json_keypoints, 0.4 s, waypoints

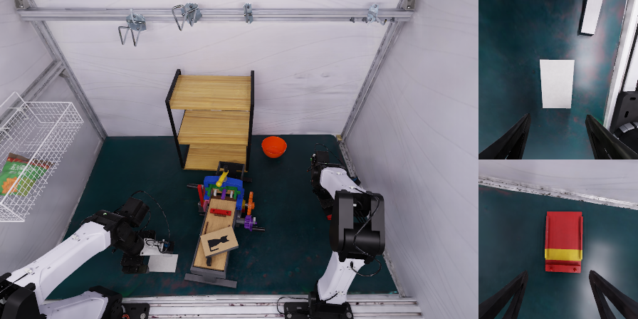R 359 -410 64, 15 -44 -89, -98 -21 -6, 91. L 155 223 56, 0 -18 -98, -100 3 -1, 79. Camera -139 -67 873, 66 0 -75, -1 -100 0
{"right": {"points": [341.3, -357.4, 170.0, 413.2, -398.3, 66.9, 305.3, -421.5, 60.2]}, "left": {"points": [155.2, 243.7, 174.5, 105.7, 224.4, 56.1, 204.8, 221.0, 56.7]}}

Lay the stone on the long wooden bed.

{"right": {"points": [341.4, -362.8, 164.5, 409.3, -409.4, 60.8, 299.2, -428.8, 57.7]}, "left": {"points": [157.1, 243.7, 176.7, 108.4, 223.9, 58.2, 206.7, 220.8, 59.0]}}
